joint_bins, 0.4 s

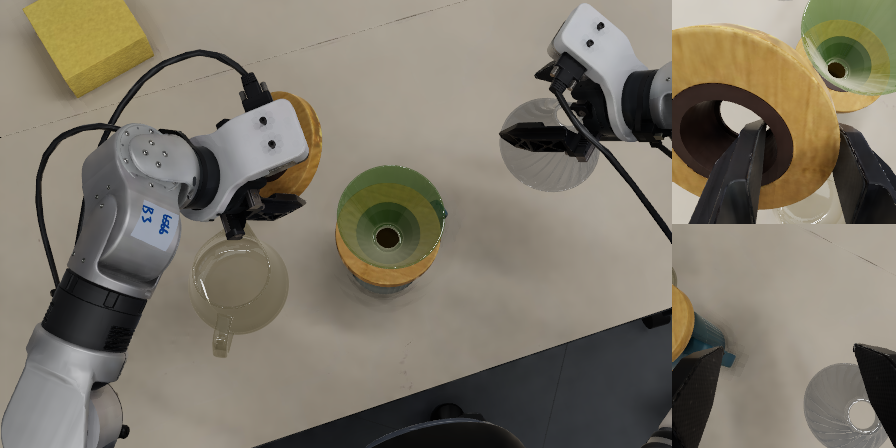R joints -75 -68 36 29 44 52 63, 374 -195 167, 41 60 -69, 69 -70 -19, 73. L joints -101 51 -64 22 -44 41 -69, 344 31 189, 5 -65 -76, -99 -10 2, 33. Camera 102 50 925, 26 -6 -96, -23 -97 0

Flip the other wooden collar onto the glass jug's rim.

139 117 144 134 105 105 130 222 115 138 107 97 145 149 127 0
